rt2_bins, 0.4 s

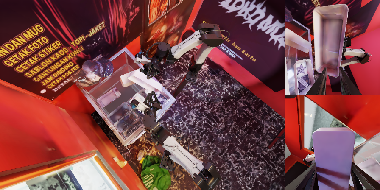R 292 -11 264, 17 98 10, 54 -1 -84, 77. L 228 62 260, 28 -95 -11, -45 -24 86, 31. Camera 196 300 1022, 9 -27 -96, -94 -33 0

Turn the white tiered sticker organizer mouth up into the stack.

0 128 128 128 128 127 128 77 128 128 128 129 128 128 166
